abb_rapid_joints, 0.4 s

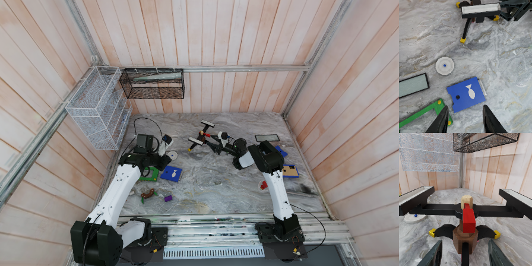R joints 20 141 66 81 -41 1, 477 -16 80, 49 87 8, 87 -49 4, 53. L joints -8 68 58 -45 16 22, 299 213 178, 49 -35 -79, -58 -82 0, 41. Camera -117 59 880, 63 -1 -78, -2 -100 0
T_ROB_R: MoveAbsJ [20.0,140.7,65.8,80.7,-40.5,1.1], vmax, fine, tool0;
T_ROB_R: g_MoveTo 53.2;
T_ROB_L: MoveAbsJ [-8.2,68.1,57.8,-45.0,16.2,21.9], vmax, fine, tool0;
T_ROB_L: g_MoveTo 40.6;

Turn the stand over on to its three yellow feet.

T_ROB_R: MoveAbsJ [18.2,137.4,60.6,79.4,-42.3,1.6], vmax, fine, tool0;
T_ROB_R: g_MoveTo 54.0;
T_ROB_L: g_MoveTo 39.6;
